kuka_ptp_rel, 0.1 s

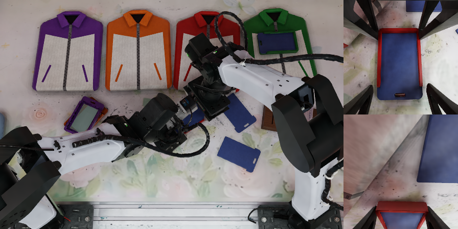R joints 33 118 80 -52 -13 88, 292 -70 17, -12 18 -98, -82 -58 0, 66. L joints -51 99 44 -1 2 3, 240 2 23, 33 -45 -83, -82 -58 -1, 75. Camera 1 -2 872, 30 1 -95, 0 -100 -1

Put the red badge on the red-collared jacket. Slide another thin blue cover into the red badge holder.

R: PTP_REL {A1 -0.47, A2 -0.56, A3 1.79, A4 -2.89, A5 -0.25, A6 -0.15}
R: GRIP(55.0)
L: PTP_REL {A1 0.11, A2 -1.12, A3 -0.21, A4 -1.01, A5 0.04, A6 0.14}
L: GRIP(89.6)
